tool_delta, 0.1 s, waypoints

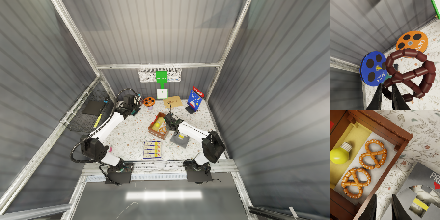R 35 776 433, -10 87 48, 99 6 10, 23. L -272 610 587, -4 50 87, 80 54 -27, 14. Camera 901, -2 78 63, 100 2 0

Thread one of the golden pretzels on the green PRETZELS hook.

R555453513490506539499 L505487489504503497486
